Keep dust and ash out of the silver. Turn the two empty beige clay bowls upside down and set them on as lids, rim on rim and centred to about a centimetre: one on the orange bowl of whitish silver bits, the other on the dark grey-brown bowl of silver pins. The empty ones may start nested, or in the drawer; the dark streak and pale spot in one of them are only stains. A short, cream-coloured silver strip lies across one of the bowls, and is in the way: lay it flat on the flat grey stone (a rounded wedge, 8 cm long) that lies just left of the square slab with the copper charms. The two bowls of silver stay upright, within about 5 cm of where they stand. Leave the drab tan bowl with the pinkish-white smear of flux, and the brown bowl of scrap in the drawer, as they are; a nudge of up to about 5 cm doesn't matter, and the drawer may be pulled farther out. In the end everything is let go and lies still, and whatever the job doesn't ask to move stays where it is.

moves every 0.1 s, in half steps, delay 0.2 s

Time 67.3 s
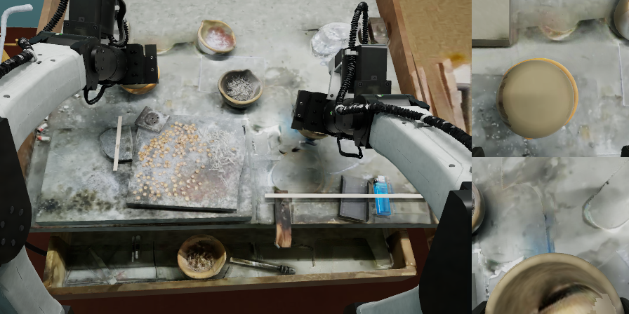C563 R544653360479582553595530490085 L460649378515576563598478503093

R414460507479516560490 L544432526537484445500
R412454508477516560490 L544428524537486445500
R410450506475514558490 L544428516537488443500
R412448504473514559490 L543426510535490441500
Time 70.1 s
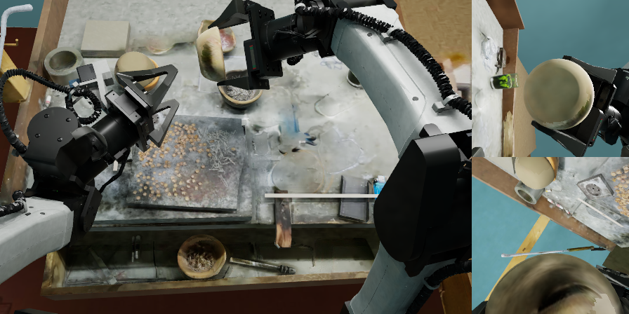C563 R498620361418555516517551415085 L483619346566495575504401491093

R478482482491492513490 L500478500512500497500
R478482482493492513490 L500480500512500499500
R479482484495492512490 L498482502512500499500
R479482484495492512490 L498482502512500499500
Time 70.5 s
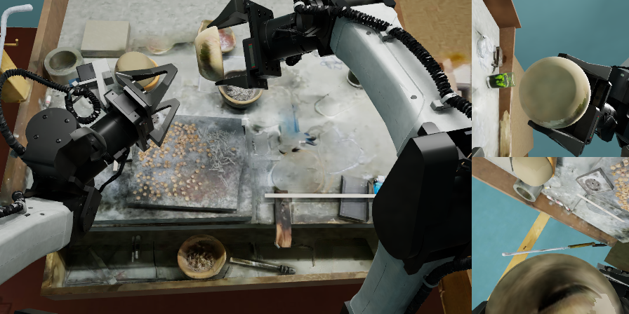C563 R498619361417554515517549414085 L483619346567494574503401490093

R481482484495492512490 L498482502512500499500
R481482484495492512490 L498482502512500499500
R481482484495492512490 L498482502512500499500
R481482484495492512490 L498486502510500499500
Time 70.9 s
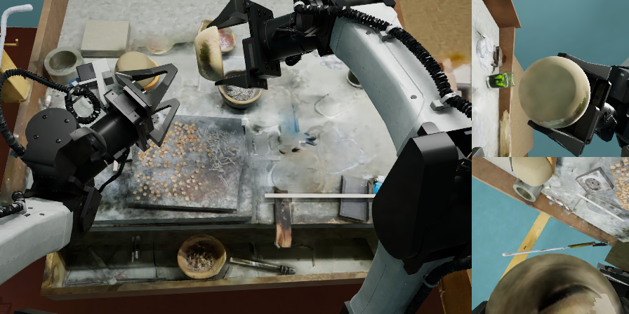C563 R497619361417554515516549414085 L484618346567494574503401489093

R481484484495492512490 L498490502508500499500
R481482484497492512490 L498498504
R483486485497492510490 L500504504
R485486487499492508490 L500510504
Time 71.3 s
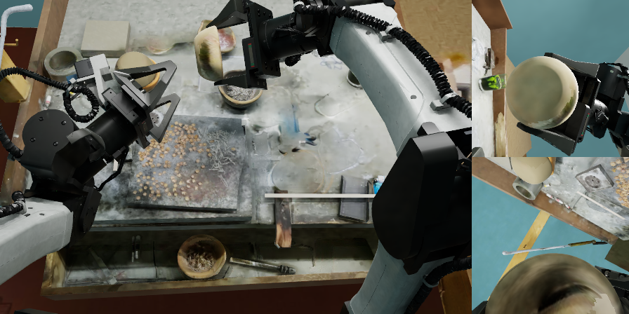C563 R497619360417553514516548414085 L484615345567489573502401484093

R487486489499494508490 L499512506
R487488489499494508490 L499514506
R487488489499494508490 L499514506
R487488489499494508490 L499516506
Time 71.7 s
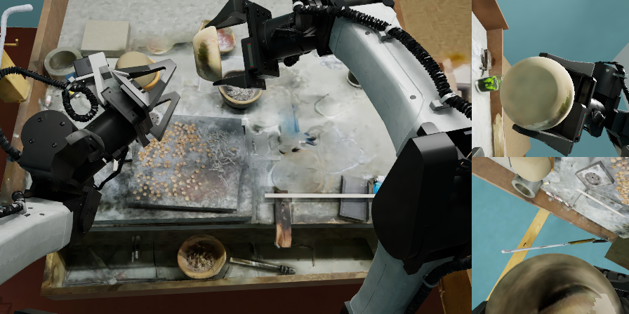C563 R497619360416553514516548414085 L484614345567488573501402482093

R487488489499494508490 L499516506
R487488489499494508490 L499514506
R487488491499494506490 L499516506
R491492493499496506490 L499516506494498501500
R496494496 L499516506494498501500
R498496500 L499516506494498501500
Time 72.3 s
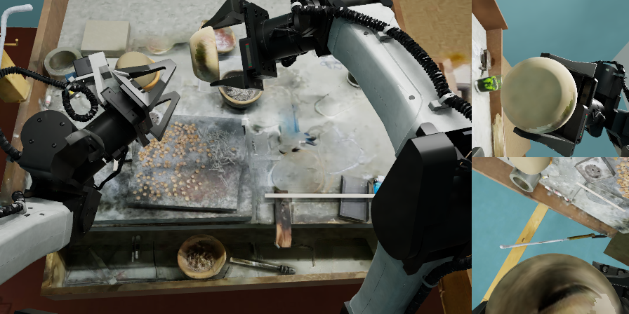C563 R495618359415551511517548414085 L484614345567488573501402482093

L497516506494498501500
L497516506494498501500
L499516506494498501500
L499516506494498501500
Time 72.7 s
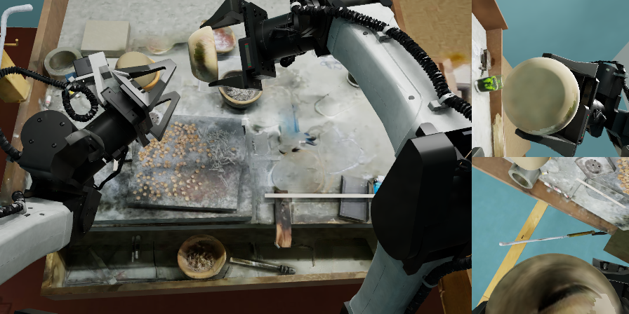C563 R495617359414550510517547414085 L484614345567488573501402482093

L499516506494498501500
L497516506494498501500
L499516506494498501500
L499516506494498501500
L499516506494498501500
L497516506494498501500
L497516506494498501500
L499514506
L498510504
L498510504
L498510504
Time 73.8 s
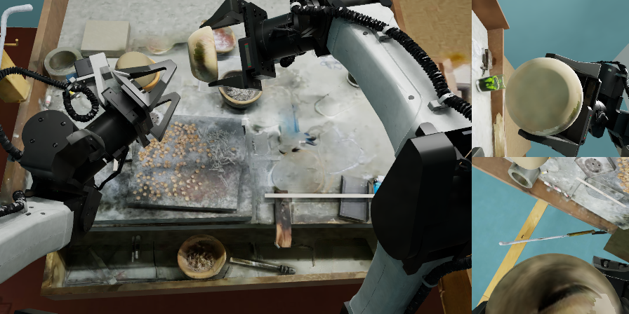C563 R495617359414550511517548414085 L484615345567489573501401483093

L498510504
L496510504
L496510504
L498510504
L498510504
L498510504
L498510504
L498510504
L498510504
L496510504
L496510504
L498510504
L498510504
L498510504
L496510504
L505508512
L514508519
L531504535
L544492546
L534480547
L524478546504492500500
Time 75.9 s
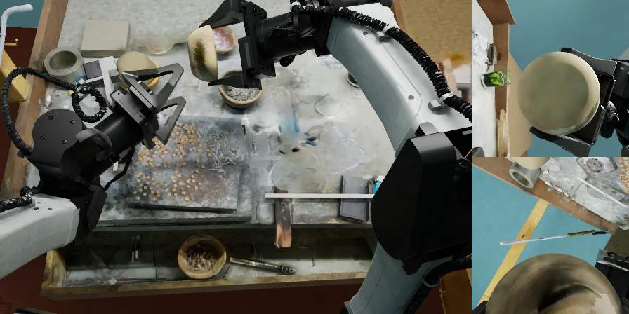C563 R495617359414550511517548414085 L488618347570492571502401487093

L520484542502492502500
L522486542502492502500
L517490537502492502500
L513498533500492502500
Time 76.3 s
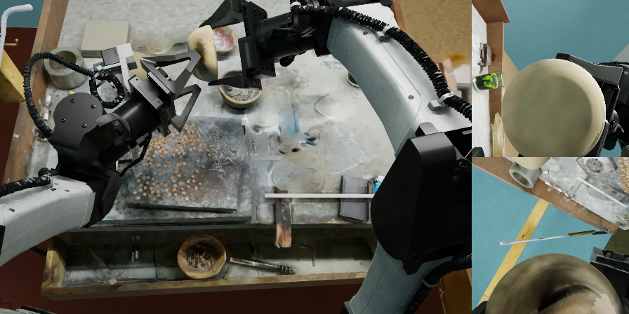C563 R495617359414550511517548414085 L493615352570489571501401485093

L511498531500492502500
L511494533500492504500
L513490531502494504500
L511492531500494504500
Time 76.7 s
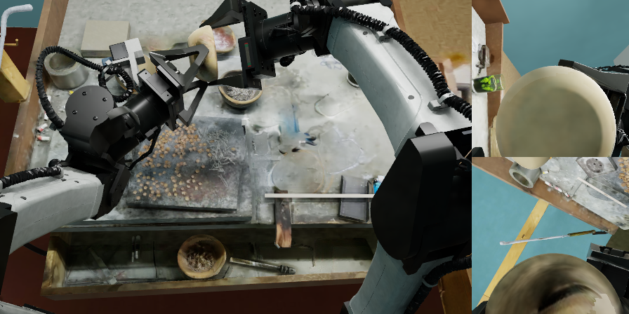C563 R495617359414550511517548414085 L495616354569490571500401485093

L511498529500494504500
L508500523498494504500
L504502520498494504500
L502500518500494504500
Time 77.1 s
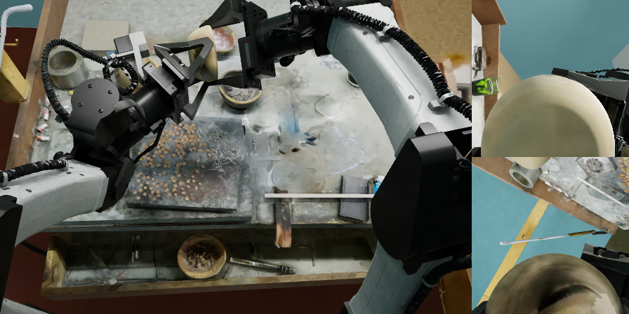C563 R495617359414550511517548414085 L497615356569489571500401485093

L502498518500492504500
L502498518500492504500
L502498518500494504500
L502498518500494504500
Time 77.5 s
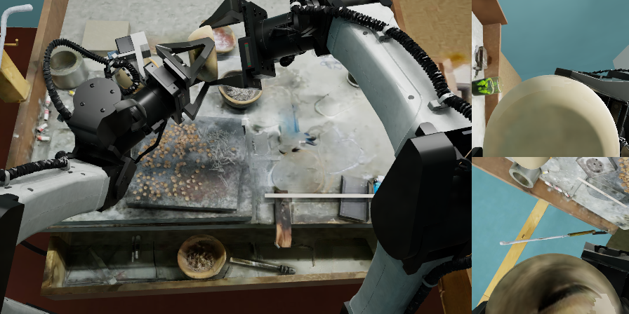C563 R495617359414550511517548414085 L497615356569489572500401485093

L502498518500494504500
L502498518500494504500
L502498518500494504500
L502498518500494504500
L501500514500496504500
L501504508
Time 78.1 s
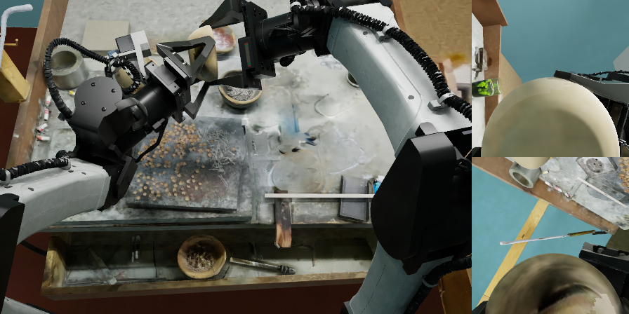C563 R495617359414550511517548414085 L497614357568489572501401485093

L498504504
hold
hold
hold
